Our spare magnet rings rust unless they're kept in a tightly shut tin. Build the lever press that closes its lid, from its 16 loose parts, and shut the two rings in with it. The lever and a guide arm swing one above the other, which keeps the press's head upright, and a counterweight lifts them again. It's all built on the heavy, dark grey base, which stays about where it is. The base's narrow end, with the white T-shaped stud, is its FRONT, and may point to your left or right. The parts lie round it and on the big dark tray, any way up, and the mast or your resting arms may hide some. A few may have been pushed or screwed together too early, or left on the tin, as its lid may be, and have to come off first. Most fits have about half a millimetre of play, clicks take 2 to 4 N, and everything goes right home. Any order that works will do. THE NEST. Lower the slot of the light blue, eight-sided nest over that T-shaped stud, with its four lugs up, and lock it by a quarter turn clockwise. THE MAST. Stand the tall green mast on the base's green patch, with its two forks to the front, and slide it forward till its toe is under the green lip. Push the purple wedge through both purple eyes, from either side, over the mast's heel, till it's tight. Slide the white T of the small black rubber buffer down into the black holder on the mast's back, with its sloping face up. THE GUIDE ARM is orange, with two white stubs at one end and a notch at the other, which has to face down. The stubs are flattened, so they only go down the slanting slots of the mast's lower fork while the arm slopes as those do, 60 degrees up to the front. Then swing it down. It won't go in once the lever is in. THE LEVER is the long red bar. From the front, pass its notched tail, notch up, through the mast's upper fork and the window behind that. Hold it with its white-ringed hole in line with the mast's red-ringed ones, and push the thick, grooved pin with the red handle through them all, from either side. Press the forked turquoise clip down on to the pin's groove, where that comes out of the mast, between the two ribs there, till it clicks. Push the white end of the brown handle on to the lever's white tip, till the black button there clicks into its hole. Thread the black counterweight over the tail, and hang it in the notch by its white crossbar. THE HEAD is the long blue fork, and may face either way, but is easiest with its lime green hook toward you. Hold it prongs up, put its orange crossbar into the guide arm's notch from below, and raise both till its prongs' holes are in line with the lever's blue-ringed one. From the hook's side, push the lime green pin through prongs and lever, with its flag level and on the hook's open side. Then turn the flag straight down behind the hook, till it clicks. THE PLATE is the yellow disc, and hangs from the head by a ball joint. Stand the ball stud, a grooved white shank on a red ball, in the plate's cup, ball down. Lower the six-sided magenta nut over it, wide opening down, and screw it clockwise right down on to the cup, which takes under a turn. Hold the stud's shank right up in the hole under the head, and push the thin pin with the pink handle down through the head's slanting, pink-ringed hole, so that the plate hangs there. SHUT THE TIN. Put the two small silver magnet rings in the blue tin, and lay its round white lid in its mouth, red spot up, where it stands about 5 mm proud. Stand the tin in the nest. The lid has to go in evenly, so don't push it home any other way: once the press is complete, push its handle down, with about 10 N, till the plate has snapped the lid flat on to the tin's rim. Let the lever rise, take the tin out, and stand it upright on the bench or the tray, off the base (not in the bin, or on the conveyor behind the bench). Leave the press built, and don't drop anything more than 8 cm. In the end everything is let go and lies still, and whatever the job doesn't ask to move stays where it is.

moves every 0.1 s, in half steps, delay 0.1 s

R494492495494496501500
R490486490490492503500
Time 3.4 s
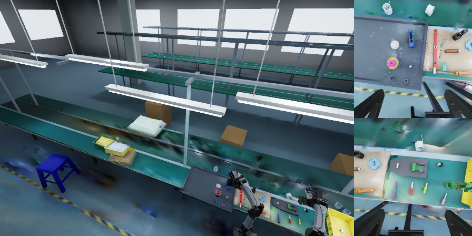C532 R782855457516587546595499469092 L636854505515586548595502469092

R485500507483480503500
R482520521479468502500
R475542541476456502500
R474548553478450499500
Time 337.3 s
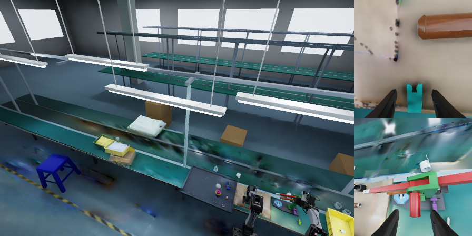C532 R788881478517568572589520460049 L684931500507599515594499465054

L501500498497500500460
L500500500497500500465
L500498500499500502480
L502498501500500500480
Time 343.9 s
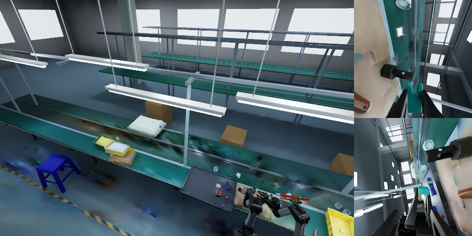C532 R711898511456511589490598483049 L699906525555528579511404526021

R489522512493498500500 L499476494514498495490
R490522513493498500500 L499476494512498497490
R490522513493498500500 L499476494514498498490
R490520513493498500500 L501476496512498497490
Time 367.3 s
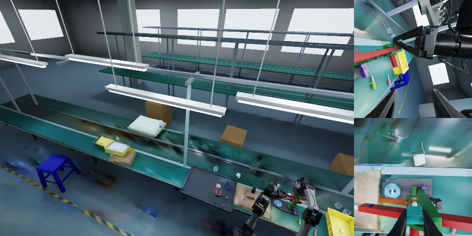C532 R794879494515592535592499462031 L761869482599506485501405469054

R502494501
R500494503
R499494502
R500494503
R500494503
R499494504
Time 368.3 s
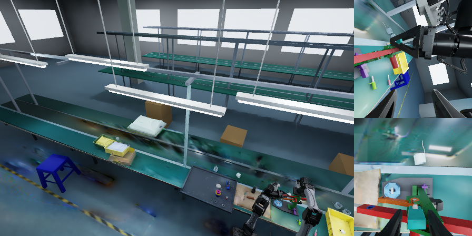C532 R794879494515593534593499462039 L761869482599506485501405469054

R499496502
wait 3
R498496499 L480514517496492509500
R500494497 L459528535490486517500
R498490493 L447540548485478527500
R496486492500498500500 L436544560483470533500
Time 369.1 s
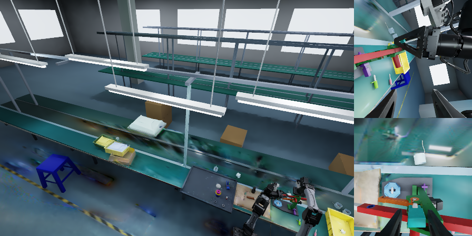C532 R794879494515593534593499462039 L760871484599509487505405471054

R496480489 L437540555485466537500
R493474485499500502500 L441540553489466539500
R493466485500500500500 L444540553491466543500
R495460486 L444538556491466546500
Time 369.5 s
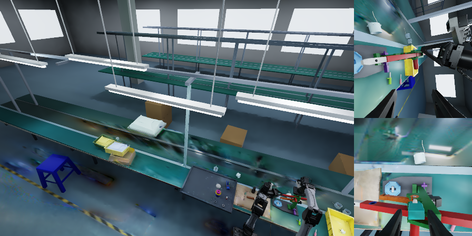C532 R794876493515593534593499462039 L753878492597524499523405479054

R496470489 L439538552493468547500
R496486492 L434540548493470550500
R496504492 L431542543494472552500
R496508495 L428546541494474555500
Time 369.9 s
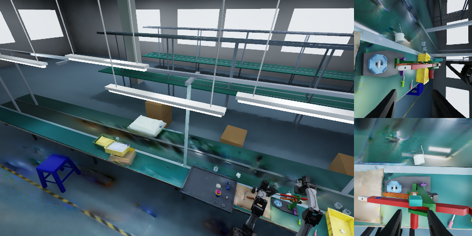C532 R793871492516592535593499462039 L747882501590543511544411486054

R500506497 L424552539493476560500
R501506498 L420560538491478563500
R500506500 L417566535488482566500
R500504500 L410568531487484568500
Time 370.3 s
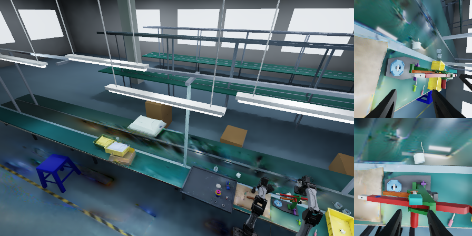C532 R793871491515593535593499462039 L740884508577561520564424490054

R500506500 L408562527486488569500
R500504500 L405556524486490569500
L405552524488496570500
L402552522487498572500
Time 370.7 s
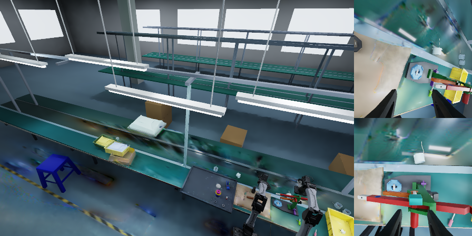C532 R793872491515593535593499462039 L733889516557579522582443494054

L405552524485502571500
L407552525485504571500
L413558530486506567500
L417562531486508562500
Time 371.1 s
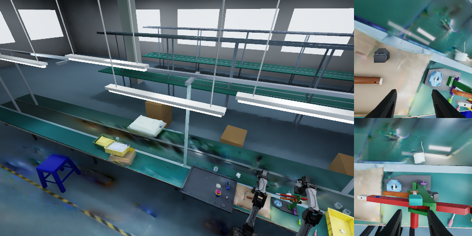C532 R793872491515593534593499462039 L726893525535591522594466492054

L428552514486506549500
L437550508486504542500
L446544502487504535500
L452542507490504530500
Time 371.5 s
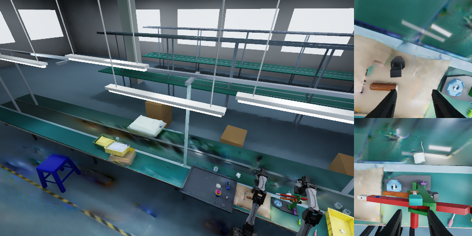C532 R793872491515593534593499462039 L723899532519596520598483488054

L454538501488502526500
L454538496488500523500
L456532495490498520500
L458530494490498520500
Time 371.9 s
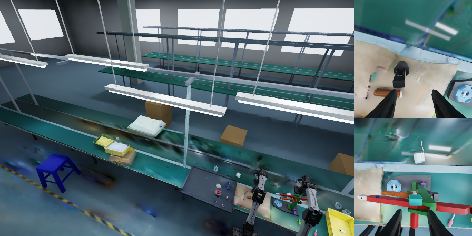C532 R793872491515593534593499462039 L722903535515597520598488485054

L459532495489498519500
L462530491490496517500
L460530490490496517500
L460528488490496517500
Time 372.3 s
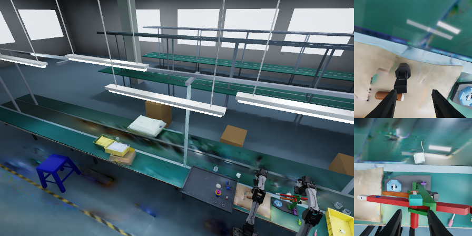C532 R793872491515593534593499462039 L721906536513597519598490484054

L458534486487496518500
L459534485487496518500
L459534485487496518500
L461528486488496516500
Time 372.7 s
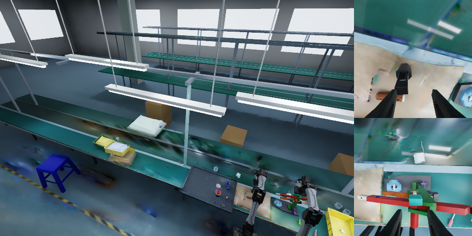C532 R793872491515593534593499462039 L721906536512597519598491484054

L462526484488496516500
L462526484488496516500
L462526484488496516500
L466522485489496514500
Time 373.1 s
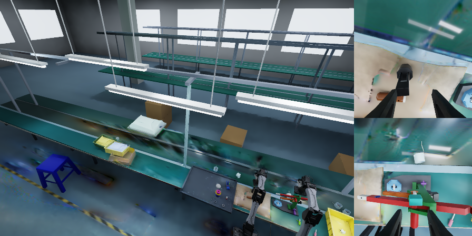C532 R793872491515593534593499462039 L720907536510598519598493484054

L473516485490496510500
L483510485492498507500
L493506490
L498506493
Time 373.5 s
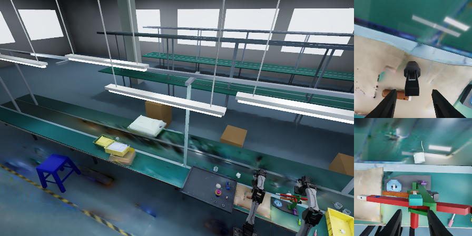C532 R793872491515593534593499462039 L717909535505599516599497486054

L501504496
L501504498
hold
hold
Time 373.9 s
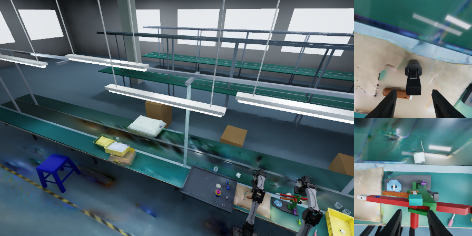C532 R793872491515593534593499462039 L716910534505599514599498486054

hold
L503506502
L504510505501500498500
L505516506
L506516509
L506516512
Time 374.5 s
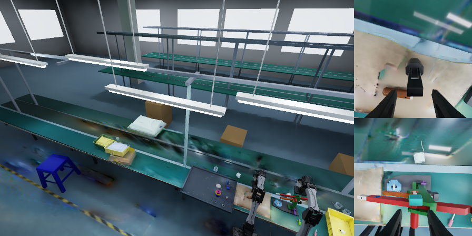C532 R793872491515593534593499462039 L715912533503599512599499486054

L510514517506500495500
L511512518506500495500
L512512521509500494500
L510514520509500494500
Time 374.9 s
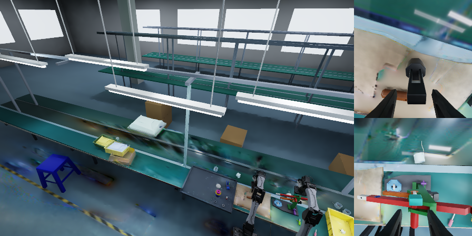C532 R793872491515593534593499462039 L715915533503599511599499486054

L510514520506500495500
L512508521509498494500
L512506524509498494500
L510508520509498494500
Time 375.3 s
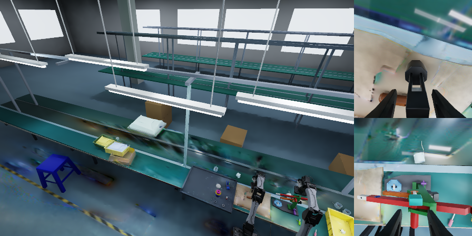C532 R793872491515593534593499462039 L715918533502599511599499486054

L509510519506498495500
L508508516506498495500
L509500519509498494500
L509496519509498494500
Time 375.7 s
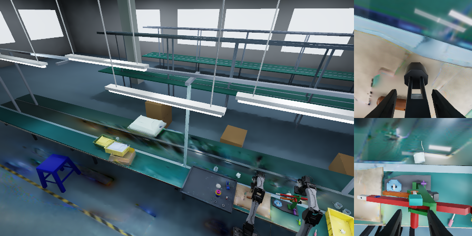C532 R793872491515593534593499462039 L715920533502599511599499486054

L510492517509498494500
L510488520509498494500
L509488519509498494500
L508488516506498495500
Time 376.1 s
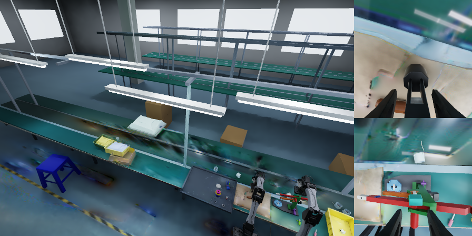C532 R793872491515593534593499462039 L715921533503599511599499486054

L506488512505498496500
L504490508
L502490507
L502490507
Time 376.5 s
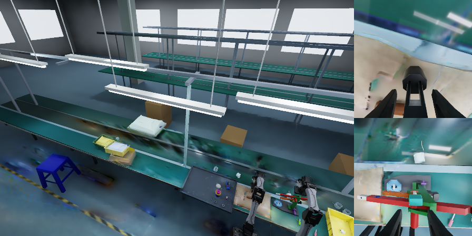C532 R793872491515593534593499462039 L716921534503599513599498486054

L504490505
L504490505
L503492502
hold
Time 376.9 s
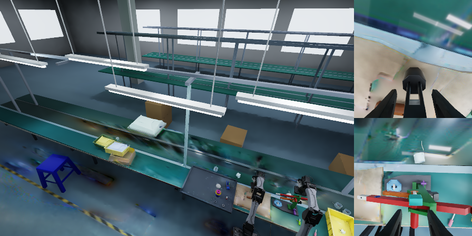C532 R793872491515593534593499462039 L716920535504599514599498487054

hold
hold
L500500497500502500460
L500500497500502500460
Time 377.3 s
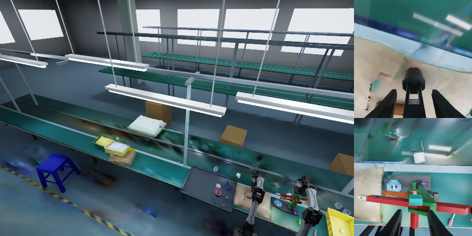C532 R793872491515593534593499462039 L716920535504599514599498487044

L500500497500502500465
L500500497500502500478
L500500497500502500478
L500500497500502500478
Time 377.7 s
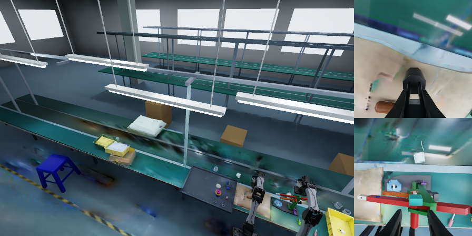C532 R793872491515593534593499462039 L716920535504599514599498487022

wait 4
L498496496497500500490
L498492493
L498484493
L498478493
L496466492496502502490
L496456492
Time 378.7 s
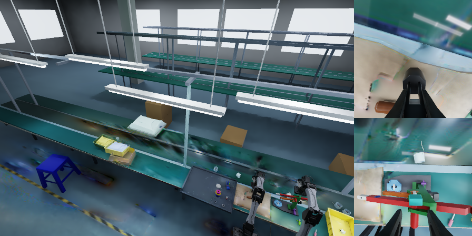C532 R793872491515593534593499462039 L716920535504599514599498487022

L503440492
L512436497500506497490
L532438491502518497490
L547450483501532498490
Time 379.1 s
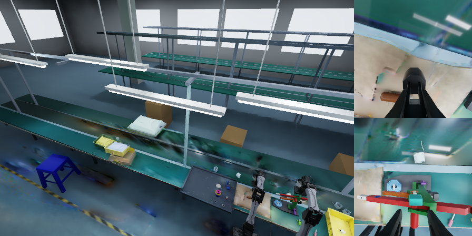C532 R793872491515593534593499462039 L716912535505599515599497486022

L559472471500542500490
L570488462499552502490
L574502453496556502490
L574504453497558500490
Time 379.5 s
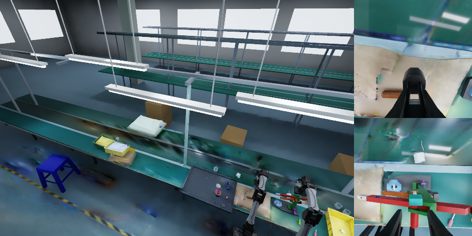C532 R793872491515593534593499462039 L723907533507598516595499469022

L571504461500554497490
L568502465501552496490
L561514468500546497490
L557524470500544497490
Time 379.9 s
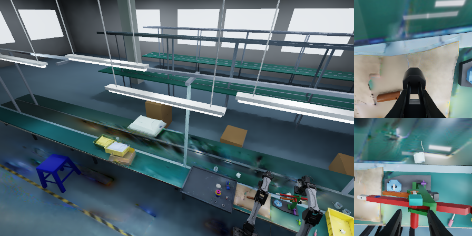C532 R793872491515593534593499462039 L731908527509599514584500446022

L544524480500532497490
L535532486498524496490
L530530493499516494490
L526532495499512494490
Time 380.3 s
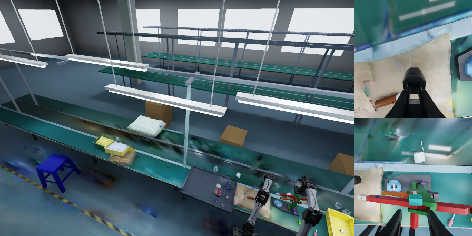C532 R793872491515593534593499462039 L735912523509599511576501435022

L526526495500510493490
L530512497503508492490
L530506497504508491490
L530500500504508491490
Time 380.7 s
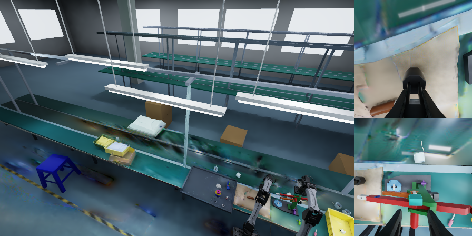C532 R793872491515593534593499462039 L734918523507599509575501434022

L528496499504506491490
L527492500503506490490
L524496498502506491490
L522500494500506493490
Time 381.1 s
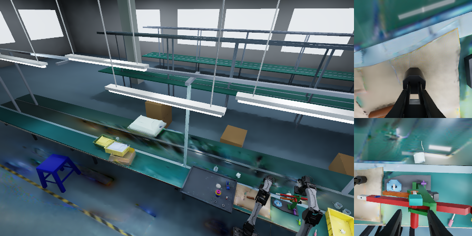C532 R793872491515593534593499462039 L735919523508599511574501433022

L519502491499506494490
L519502491499504494490
L519502491499504494490
L519502491499504494490
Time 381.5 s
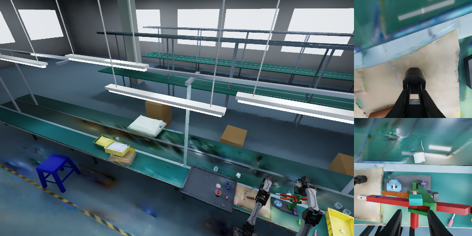C532 R793872491515593534593499462039 L736919523509599511574501433022

L519502491499504494490
L519502491498504496490
L517502490498504496490
L514502491
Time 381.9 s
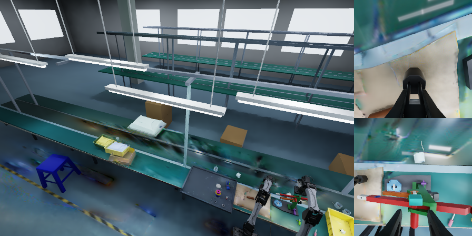C532 R793872491515593534593499462039 L736919523510599512574500433022

L509502494
L502502497
hold
hold
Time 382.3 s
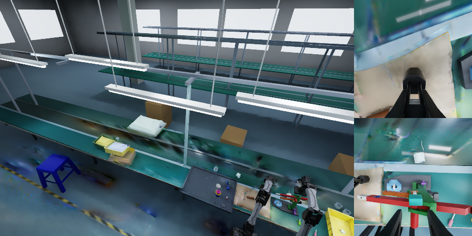C532 R793872491515593534593499462039 L738919522512599511573499432022

hold
L499506502
L503508502501502498490
L502514501
L500520500500502500490
L500518500
L500518500
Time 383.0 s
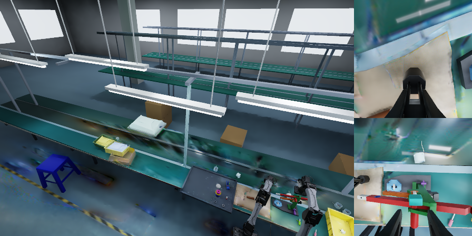C532 R793872491515593534593499462039 L738919522512599511572499431022

L500518500
L500518500
L500518500
L500518500
L500518500
L500518500
L500518500497500500531
L498518499497498500531
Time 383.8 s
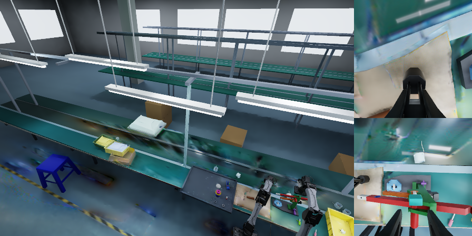C532 R793872491515593534593499462040 L738919522513599511572499431025

L497512498496498502526
L496502499
L497492500
L499488502
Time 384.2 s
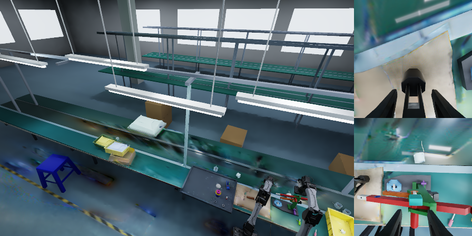C532 R793872491515593534593499462040 L738921522513599511572498431053

L499488502
L499488502
L494490498
L494492498
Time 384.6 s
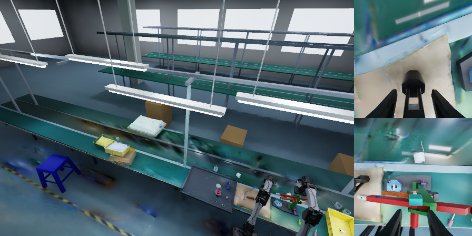C532 R793872491515593534593499462040 L739920523514598511572498431053

L492492497
L492492497
L492494497
L494498498
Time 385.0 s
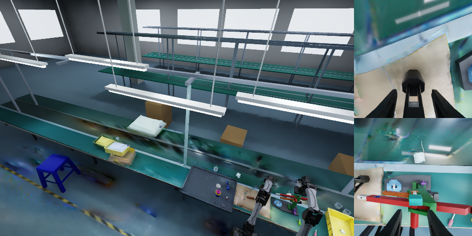C532 R793872491515593534593499462040 L739919523513598511572498431053

L494500498
L496502499
hold
hold
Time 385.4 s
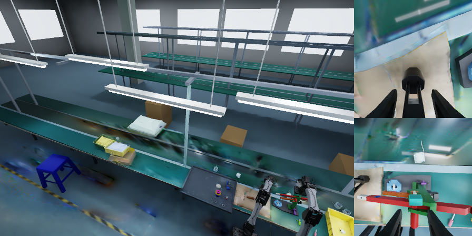C532 R793872491515593534593499462040 L739919522512599510572498431053

hold
L498496499
L497494498499502502500
L495490496
L495484496
L494480495
L494474495
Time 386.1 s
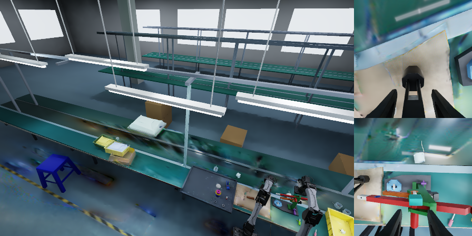C532 R793872491515593534593499462040 L738918522512599509572498431053

L491462496500502500500
L492450497
R486486499500494500500 L487440498501500498500
R471472499499486502500 L481434499
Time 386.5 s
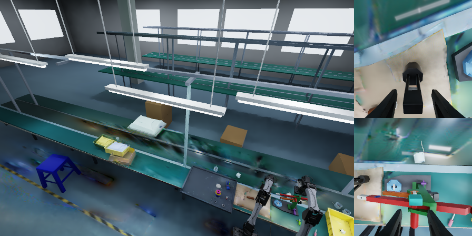C532 R793872491515593534593499462040 L738914521511599509572498431053

R454470511499472502500 L468428503502496497500
R438470526500458500500 L453424510505492496500
R433492533499454502508 L433428513505488496500
R436510532496456502508 L421412516510484493500
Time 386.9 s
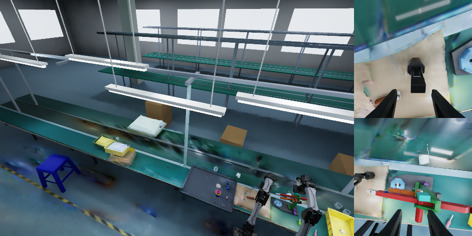C532 R788868493512593536596498473041 L734909522511599509574498433053

R446514530497460500500 L419402515514484491500
R449512532500460500500 L414406509514482491500
R449510535503460500500 L415418507516482492500
R448512536503460500500 L415432504513482492500
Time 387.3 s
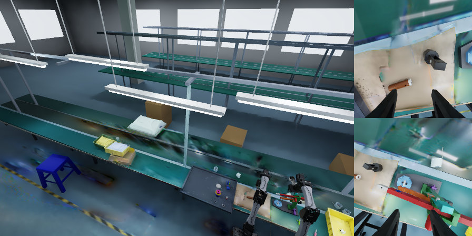C532 R780871497505594535600498492047 L722899524511599512580498440053

R463508530504470501500 L442446507513488492500
R461512533504470501500 L443446510516486492500
R457514538507466500500 L438446504518484493500
R451520543507464500500 L431444499518484493500
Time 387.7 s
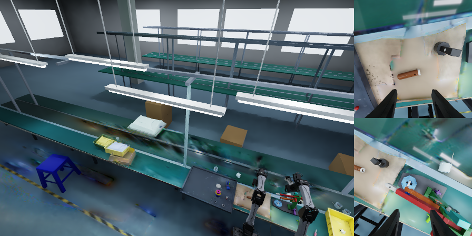C532 R774873499500594533600498506047 L711895524510599513584498446053

R439530552507456500500 L427436501522482491500
R432540555506452502500 L429436502522482491500
R427550558506448502500 L438444499520484493500
R423554557506446502500 L450452500518486493500
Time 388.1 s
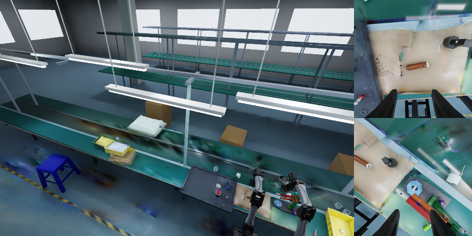C532 R766877504493594533597498526047 L699890522511598516589498454053

R444538546509458502500 L469462502516490495500
R444536546509460502500 L476466502515492496500
R440540548510458503500 L477468501515492496500
R445538544510462503500 L477468501515494496500
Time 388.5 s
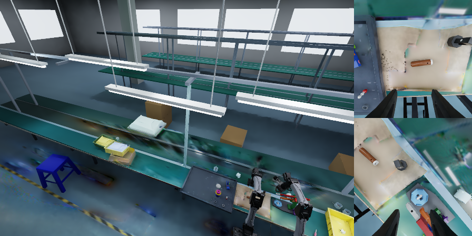C532 R757884509487594530589498545047 L695887521511598518590498457053

R438548544509462504500 L480466503515494496500
R442550542509464504500 L487468508516496495500
R448544541509468504500 L490472507515496496500
R451546536508472503500 L491472506515496496500
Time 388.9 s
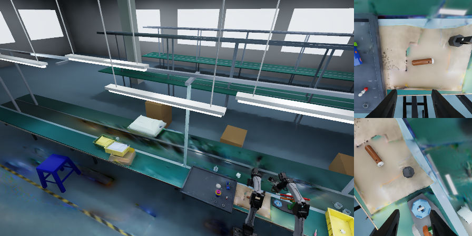C532 R749891513482594529581498559047 L693887521510598519591498458053

R459540532508476503500 L491472506515496496500
R464536528508480503500 L492474507512496497500
R471528526506484505500 L494482508510498497500
R473526523506486505500 L498496506
